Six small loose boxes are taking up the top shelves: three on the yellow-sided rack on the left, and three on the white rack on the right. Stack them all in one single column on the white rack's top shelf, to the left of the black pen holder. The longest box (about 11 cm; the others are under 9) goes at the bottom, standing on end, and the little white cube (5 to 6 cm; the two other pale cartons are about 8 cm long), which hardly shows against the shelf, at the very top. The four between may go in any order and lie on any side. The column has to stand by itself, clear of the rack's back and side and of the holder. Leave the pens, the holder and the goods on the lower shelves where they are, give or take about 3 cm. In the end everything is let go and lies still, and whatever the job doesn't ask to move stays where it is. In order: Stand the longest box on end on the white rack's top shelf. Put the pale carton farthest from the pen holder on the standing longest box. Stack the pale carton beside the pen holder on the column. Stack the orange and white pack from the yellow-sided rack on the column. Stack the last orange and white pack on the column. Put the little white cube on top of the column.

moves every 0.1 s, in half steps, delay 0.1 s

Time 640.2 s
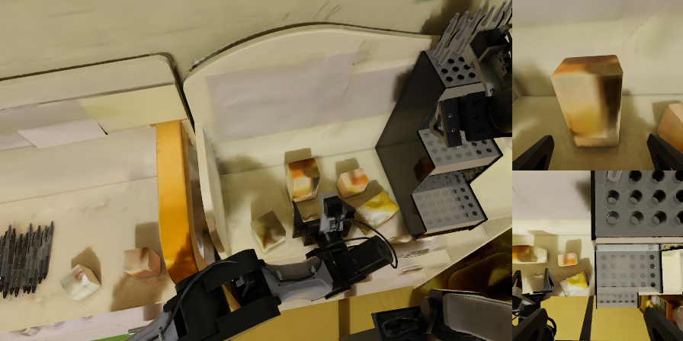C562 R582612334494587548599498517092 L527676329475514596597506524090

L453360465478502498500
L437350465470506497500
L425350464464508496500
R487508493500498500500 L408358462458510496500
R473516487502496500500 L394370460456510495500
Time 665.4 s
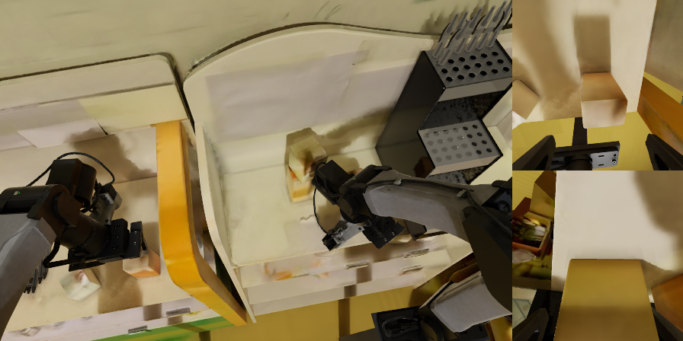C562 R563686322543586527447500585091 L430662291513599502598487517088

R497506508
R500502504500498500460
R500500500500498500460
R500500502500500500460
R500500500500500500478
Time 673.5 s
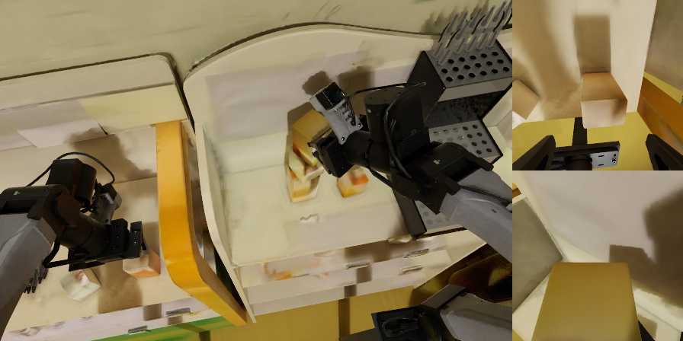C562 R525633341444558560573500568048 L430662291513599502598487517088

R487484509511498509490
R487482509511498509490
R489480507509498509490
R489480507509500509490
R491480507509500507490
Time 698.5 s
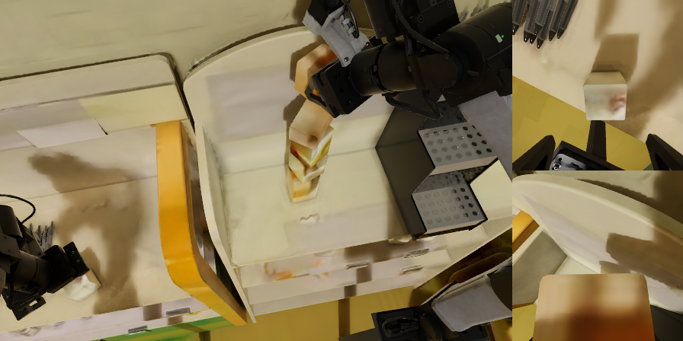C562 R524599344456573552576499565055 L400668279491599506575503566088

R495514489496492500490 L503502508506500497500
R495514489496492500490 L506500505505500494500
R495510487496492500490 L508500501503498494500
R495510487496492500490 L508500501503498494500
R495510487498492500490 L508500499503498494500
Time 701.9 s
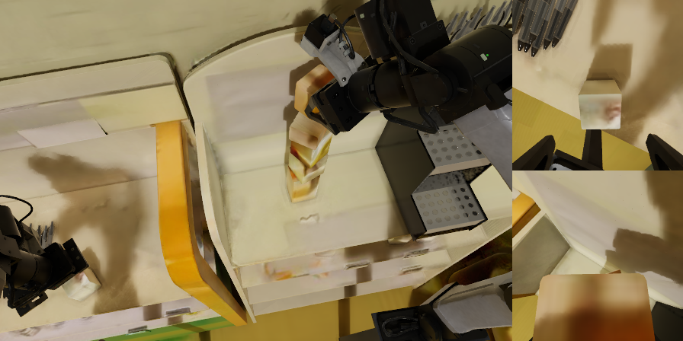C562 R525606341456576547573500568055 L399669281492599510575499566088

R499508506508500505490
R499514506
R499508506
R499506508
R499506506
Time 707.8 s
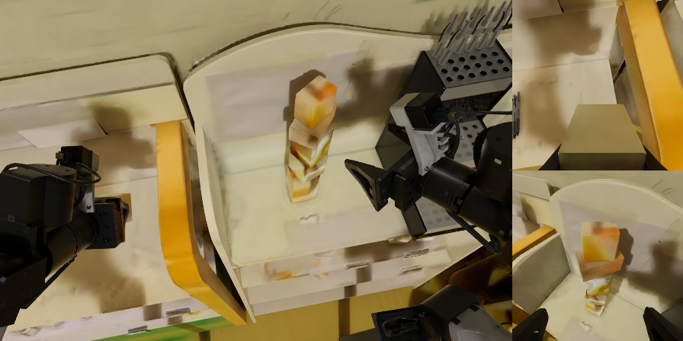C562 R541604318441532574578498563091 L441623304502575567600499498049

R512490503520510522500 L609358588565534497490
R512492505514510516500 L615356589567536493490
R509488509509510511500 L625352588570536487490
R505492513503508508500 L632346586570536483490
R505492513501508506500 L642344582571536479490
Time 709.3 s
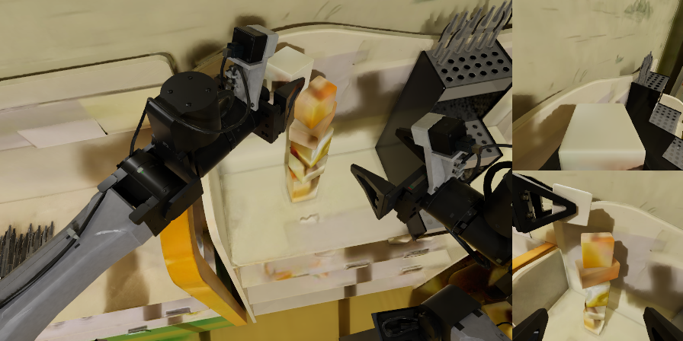C562 R543603316440518578579498561091 L515589341566504575575497434049

R503496510498506504500 L561422498542520468490
R501496508 L539430492537514474490
R499496506 L525442489531510477490
R500496504 L517452488526506483490
R500496504 L515466490520506486490
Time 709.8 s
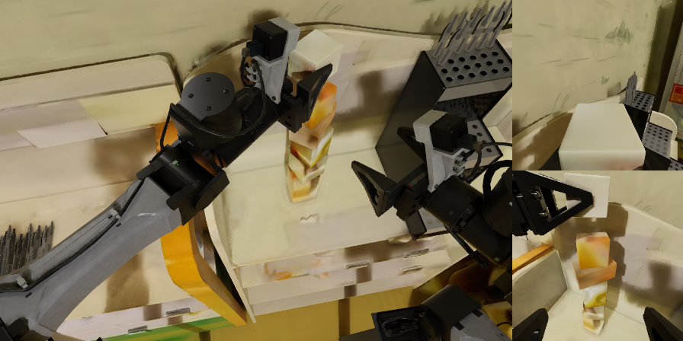C562 R544603317442518579581500559091 L521585343570490570571498429049

R500496502 L515474492515504490490
R498496502 L515478492513504491490
R498496502 L515480494513504493490
R498496502 L515480494513504493490
R498496502 L515480494513504493490
R498496502 L515480494513504493490
R498496502 L515480494513504493490
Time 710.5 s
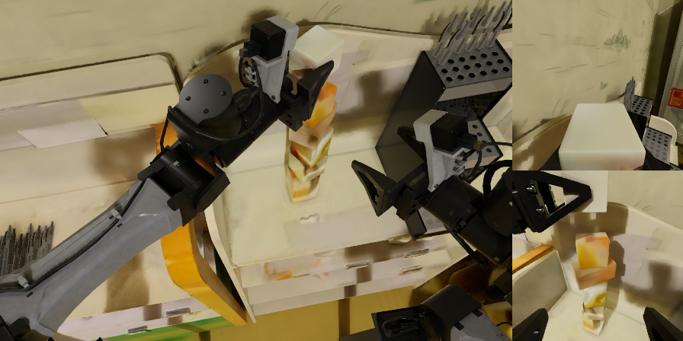C562 R544603317442518580581500559091 L521584342571487570570498429049

R500496502 L513482493511502493490
R500496502 L507482495511502493490
R498496502 L500482496509500495490
R496496500 L498484498506500497490
R496496500 L498490500
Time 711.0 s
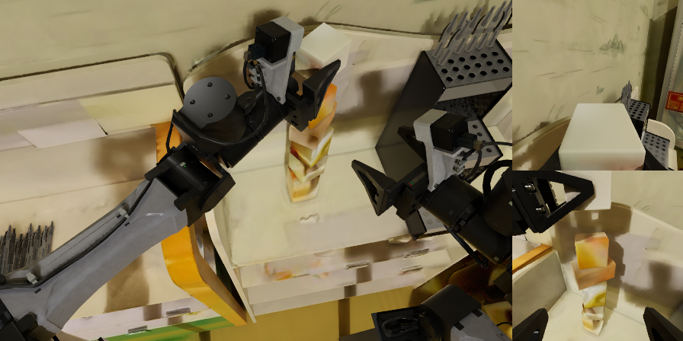C562 R544603317443518580581500558091 L523582342571483568569499428049

L498492500
L498492500
L498492500
L498492500
R498496500 L498492500
R498496500 L498492500
R500494500 L498494500
R500494498 L498496500
R500494498
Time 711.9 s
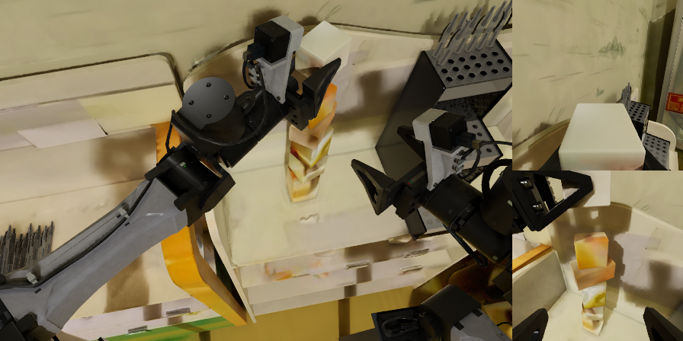C562 R544604318443519580581500558091 L523581342571482568569500427049

R500496498
R500494498
R500496498 L500512502
R500496498 L500522502498500502490
R500496498 L502538504493500505490
R500494498 L503544506491500507490
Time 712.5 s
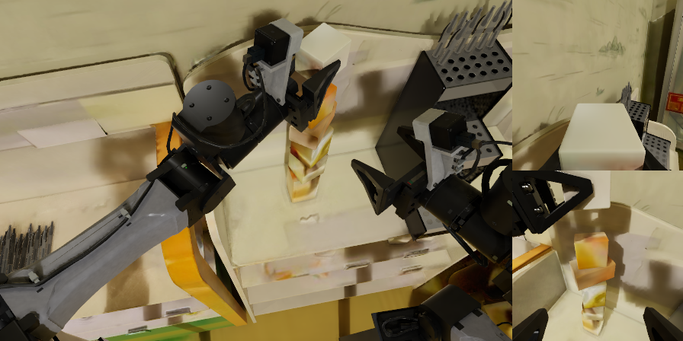C562 R544604318443519580581500558091 L523583342571482568569500427049

R500496498 L504534504493500505490
R500496498 L504534504493500505490
R500496498 L502534504496500504490
R500496498 L502536504
R500496498 L502528504
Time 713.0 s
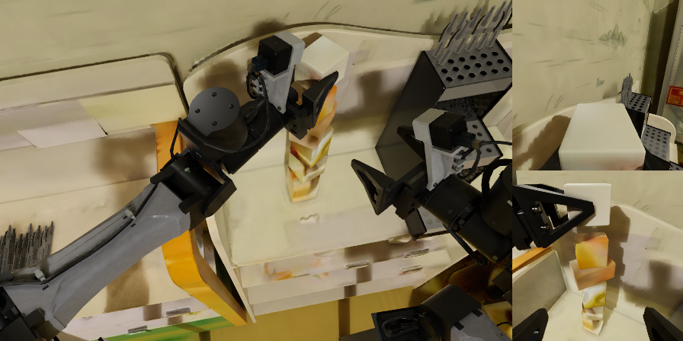C562 R544604318443519580581500558091 L523590342572486568569499427049

R500496498 L502520502
R500496498 L502516502
R498496498 L500516500
R500496498 L500518502
R500496500 L500516502
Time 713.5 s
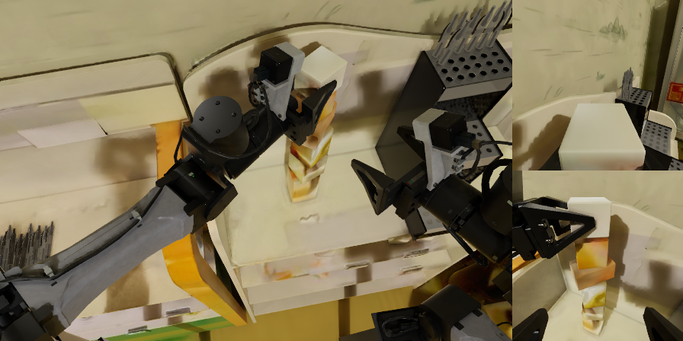C562 R544604318443519580581500558091 L523593342572487568569499427049

R500496500 L502510502
R500496500 L500506502
R500496500 L500504502
R500496500 L500506500
R500496500 L500506500
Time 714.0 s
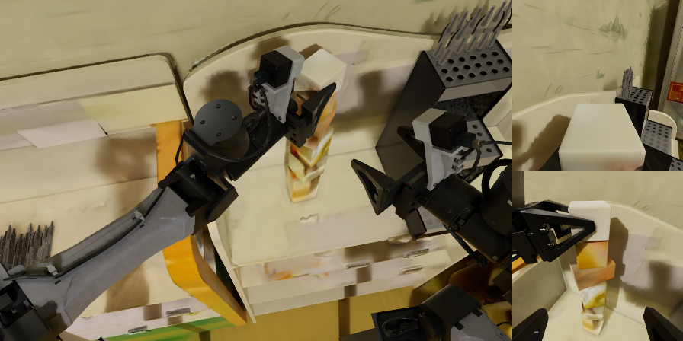C562 R544603318443519580581500558091 L523594342572486568569500427049

L500506502
R500496500 L500506502
L500504502
L500504502
L500506502
L502504500
L502506500
L500504502
L500506502
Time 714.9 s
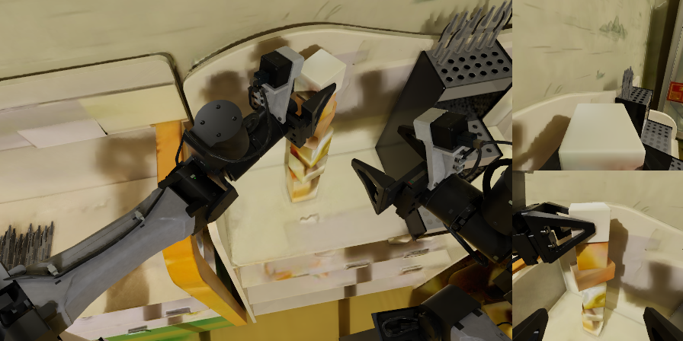C562 R544603318443518580581500558091 L523594342572486568569500427049

L500504502
L500506502
L502506500
L502506500
L500506502
L500506502
L500506502
L500506502
L500506502
L502506500
L502504500
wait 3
L500504500
L500506500
L500506500498500500540
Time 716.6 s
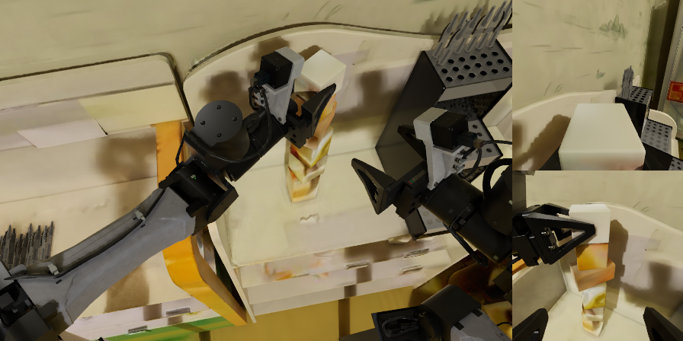C562 R544603318443518580581500558091 L524595342572487568569499427049

L500504500500500500540
L500502500500500500530
L500504500
L500506502
L500508502
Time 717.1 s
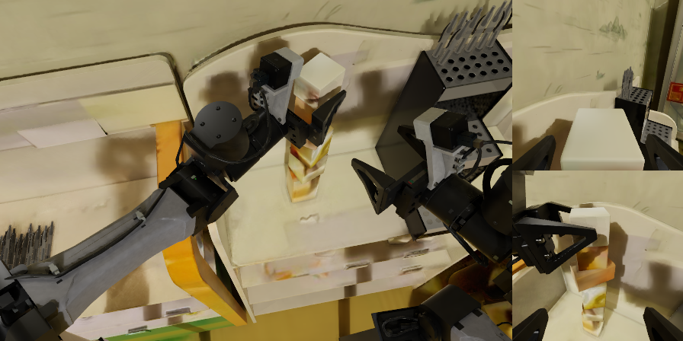C562 R544603318443518580581500558091 L523594342572486568569500427087

L500508502
L491504491
L480500480
L460490462
L442466442
L424438421
L415430414504500496500
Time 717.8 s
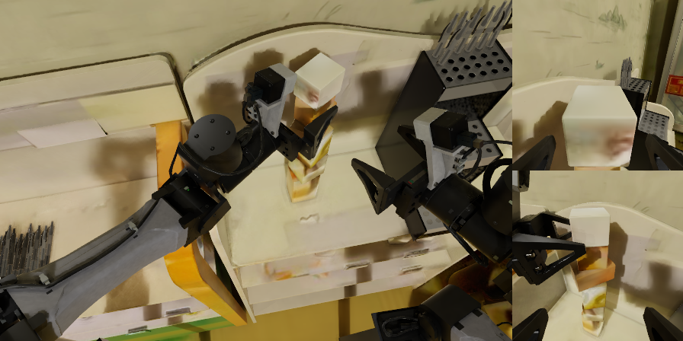C562 R544603318443518580581500558091 L520598337572489568568499427087

L416450423
L422474435496498504500
L435496451491496507500
L444508460489496509500
L453510467489496507500
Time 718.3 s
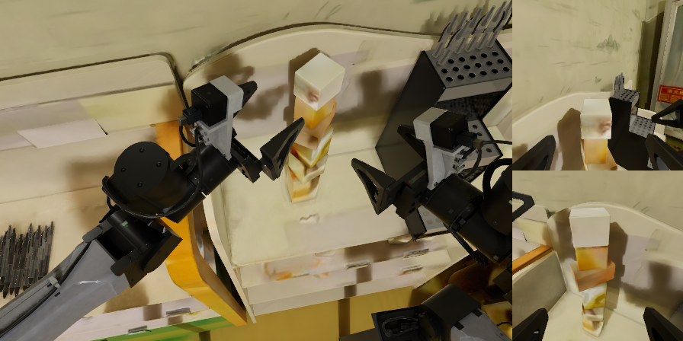C562 R544603318443518580581500558091 L506586323572483567568500427087

L459508473491496505500
L471508485493498505500
L479508492493498505500
L484510496493498505500
L484508496494498503500
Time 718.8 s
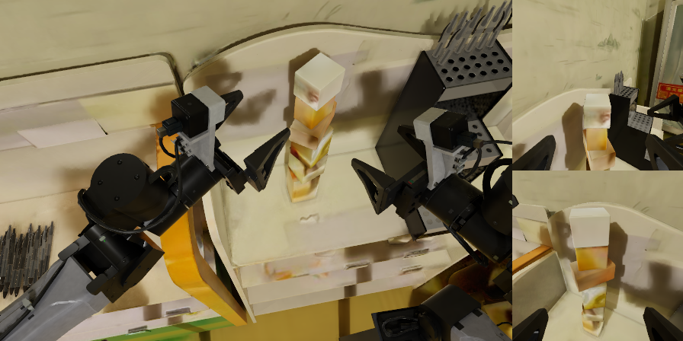C562 R544603318443518580581500558091 L502586320572485568569500427087

L485506494496498504500
L485504494496498504500
L485504494496498504500
L485504494496498504500
L485504494
L485502494
L487502495
L490500497
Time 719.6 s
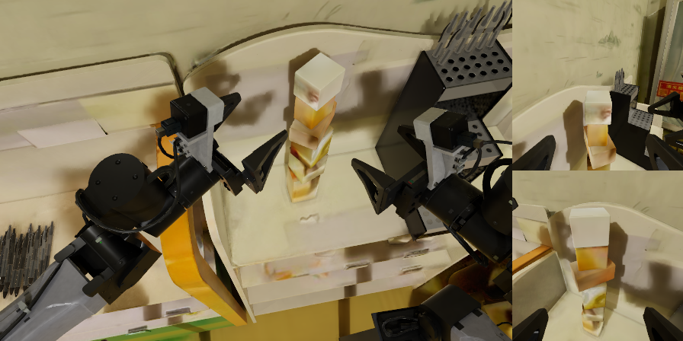C562 R544603318443518580581500558091 L501587319572486568569500428087

L494504499
L496504500
L496502500
L496502500
L496502500
L496502500
L496502500
L496502500
L496502500
L496500500
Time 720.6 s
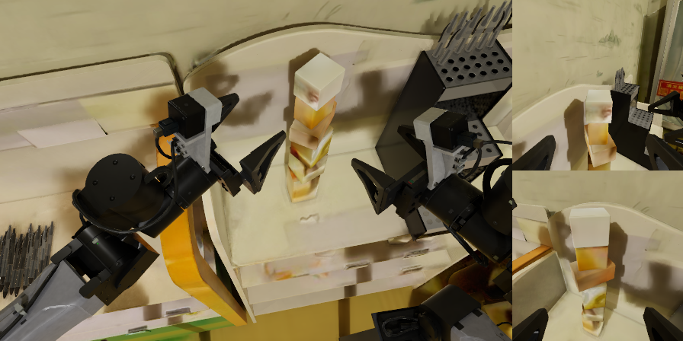C562 R544603318443518580581500558091 L501587320572487569569500428087

L496500498
L498498498
hold
hold
hold
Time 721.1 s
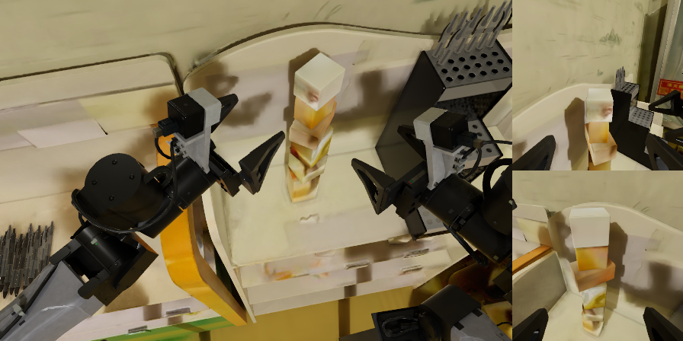C562 R544603318443518580581500558091 L500587320572488569569500428087

hold
hold
hold
hold
hold
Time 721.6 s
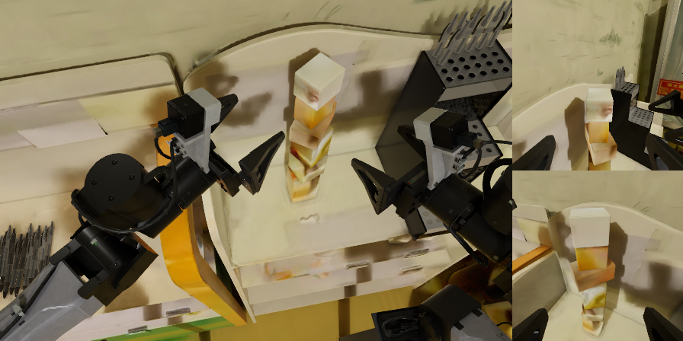C562 R544603318443518580581500558091 L500587319572488569569500428087

hold
hold
hold
hold
hold
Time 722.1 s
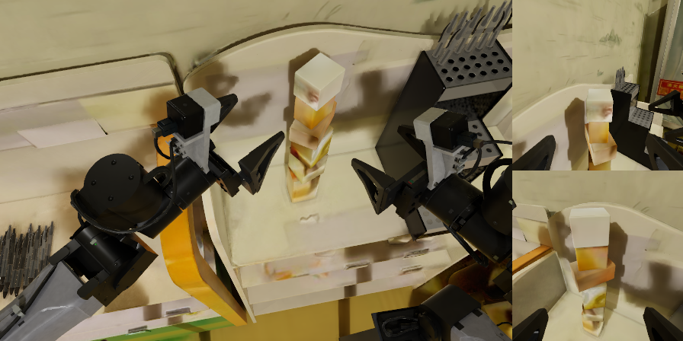C562 R544603318443518580581500558091 L500587319572488569569500428087

done
